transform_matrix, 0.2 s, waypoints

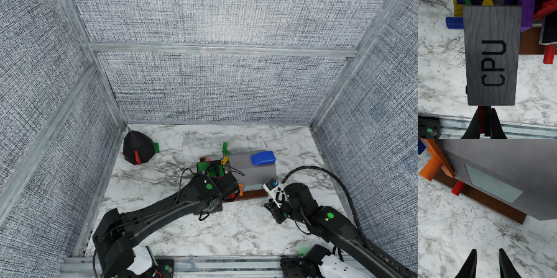R 203 -162 133, 51 36 -78, 58 -82 -1, 26. L 186 84 153, 24 1 -97, 13 -99 2, 11. Camera -92 98 900, 63 -3 -78, -1 -100 3
right matrix: 0.641 0.575 0.508 0.203 0.447 -0.818 0.362 -0.162 0.624 -0.006 -0.781 0.133; gripper: 0.026
left matrix: 0.962 0.127 0.241 0.186 0.128 -0.992 0.012 0.084 0.241 0.020 -0.970 0.153; gripper: 0.011

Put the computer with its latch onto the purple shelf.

left matrix: 0.967 0.110 0.232 0.196 0.111 -0.994 0.010 0.082 0.231 0.016 -0.973 0.147; gripper: 0.000
